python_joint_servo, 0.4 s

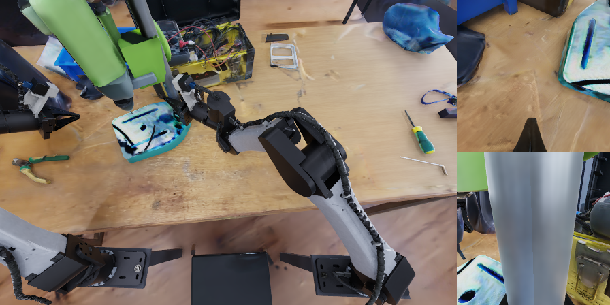R joints 43 152 97 60 -19 2, 458 191 105, 47 88 8, 88 -47 0, 31. L joints 41 122 86 -49 52 81, 396 483 77, 57 -54 -62, -68 -73 2, 0. Camera 61 -2 557, 43 2 -90, 3 -100 -1
right.servo_j([0.745, 2.648, 1.698, 1.040, -0.333, 0.030])
right.gripper.move(0.031)
left.servo_j([0.723, 2.129, 1.509, -0.850, 0.900, 1.411])
left.gripper.move(0.000)

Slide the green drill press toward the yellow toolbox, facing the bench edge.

right.servo_j([0.624, 2.548, 1.559, 1.092, -0.473, 0.056])
right.gripper.move(0.000)
